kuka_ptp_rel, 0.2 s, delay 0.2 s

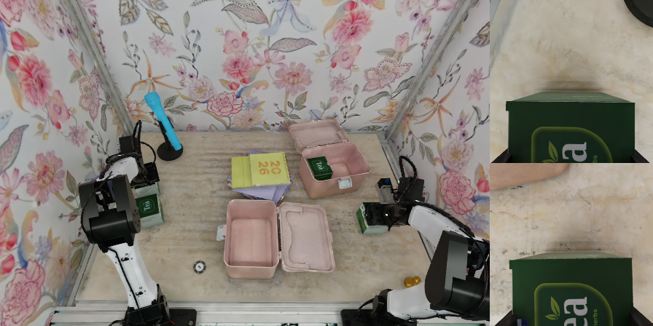R joints -17 83 43 -23 -8 -16, 314 -376 63, 46 0 -89, 1 -100 0, 67. L joints 17 116 83 -30 -2 -3, 460 442 65, 42 15 -90, 34 -94 0, 67. Camera -128 67 886, 63 0 -78, 0 -100 0

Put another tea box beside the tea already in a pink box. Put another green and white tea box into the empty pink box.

R: PTP_REL {A1 1.25, A2 -2.04, A3 8.40, A4 -8.21, A5 -0.51, A6 0.70}
R: GRIP(62.9)
L: PTP_REL {A1 0.89, A2 -3.51, A3 3.65, A4 -7.91, A5 4.15, A6 8.15}
L: GRIP(62.6)
